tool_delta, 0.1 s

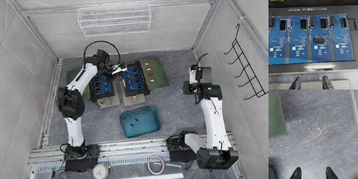R 293 729 405, 2 83 56, 100 -1 -2, 32. L -105 813 524, 62 78 11, 18 -1 -98, 31. Camera 973, -1 88 47, 100 1 0

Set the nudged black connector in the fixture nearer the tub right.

R500500500500500500501 L550511531500513500501
